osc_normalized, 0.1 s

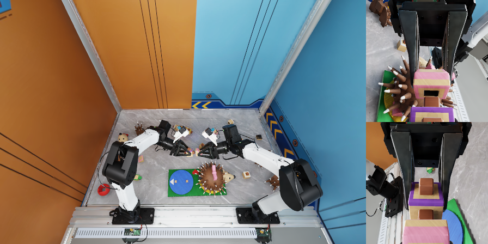R 252 -28 192, -8 94 -32, 80 -13 -58, 31. L 257 28 188, -31 -92 -23, -80 12 59, 31. Camera -124 56 884, 65 0 -76, 0 -100 -1

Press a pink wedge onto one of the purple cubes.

[0.000, 0.000, 0.000, 0.000, 0.000, 0.000, 1.00, 0.000, 0.000, 0.000, 0.000, 0.000, 0.000, 1.00]
